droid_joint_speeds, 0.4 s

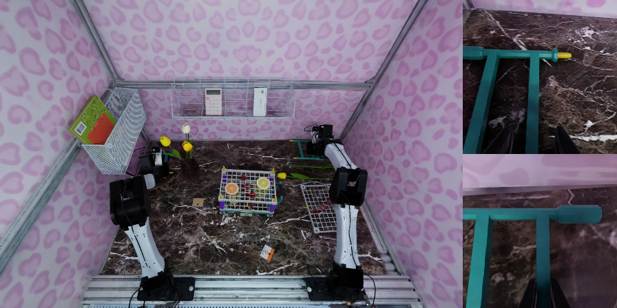R joints -7 151 134 -36 -3 -4, 640 -373 38, 58 -3 -81, -4 -100 1, 12. L joints 16 123 72 13 10 9, 537 429 39, 78 5 -62, 6 -100 0, 39. Camera -81 59 886, 63 1 -77, 0 -100 -1

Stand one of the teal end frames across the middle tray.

[0.00, 0.01, 0.01, -0.01, 0.00, 0.00, 1.00, 0.00, 0.00, 0.00, 0.00, 0.00, 0.00, 0.60]
